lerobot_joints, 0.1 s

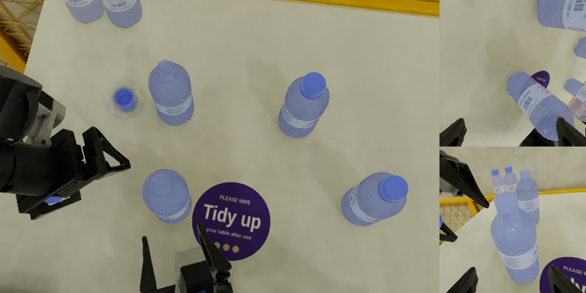R joints 93 111 31 60 68 30, 139 45 100, 91 40 -13, 37 -91 -20, 71. L joints -22 67 42 -45 24 -55, 201 157 114, 14 -49 -86, 44 -74 50, 92. Camera 92 -22 701, 29 4 -96, 13 -99 0
{"right_j1.pos": 92.9, "right_j2.pos": 111.0, "right_j3.pos": 31.5, "right_j4.pos": 59.5, "right_j5.pos": 67.5, "right_j6.pos": 30.1, "right_grip.pos": 76, "left_j1.pos": -21.7, "left_j2.pos": 67.1, "left_j3.pos": 42.3, "left_j4.pos": -44.8, "left_j5.pos": 23.8, "left_j6.pos": -54.9, "left_grip.pos": 98}

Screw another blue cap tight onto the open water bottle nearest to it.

{"right_j1.pos": 87.6, "right_j2.pos": 96.4, "right_j3.pos": 22.6, "right_j4.pos": 53.8, "right_j5.pos": 47.6, "right_j6.pos": 43.0, "right_grip.pos": 76, "left_j1.pos": -18.0, "left_j2.pos": 54.8, "left_j3.pos": 31.2, "left_j4.pos": -20.7, "left_j5.pos": 41.3, "left_j6.pos": -34.7, "left_grip.pos": 100}
